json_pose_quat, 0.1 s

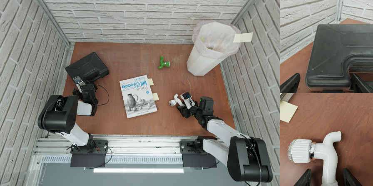R 248 -241 19, 57 41 -71, 56 -83 -3, 51. L 362 392 60, 73 58 -36, 61 -79 -2, 88. Camera -12 37 844, 38 -1 -92, 0 -100 2
{"right": {"position": [0.248, -0.241, 0.019], "rotation": [0.124, -0.887, -0.264, -0.357], "gripper": 0.051}, "left": {"position": [0.362, 0.392, 0.060], "rotation": [0.191, -0.782, -0.261, -0.532], "gripper": 0.088}}

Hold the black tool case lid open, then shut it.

{"right": {"position": [0.250, -0.244, 0.017], "rotation": [0.109, -0.887, -0.258, -0.367], "gripper": 0.009}, "left": {"position": [0.368, 0.391, 0.061], "rotation": [0.187, -0.781, -0.258, -0.537], "gripper": 0.083}}
